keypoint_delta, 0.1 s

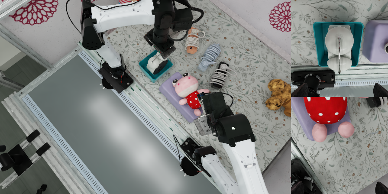R 274 671 81, 28 94 22, 86 -35 39, 91. L 59 660 388, 1 100 0, 65 -1 -76, 87. Camera 863, 0 97 25, 100 0 0

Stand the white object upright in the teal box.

R500500500496501499504498502 L501504502498500495493499503
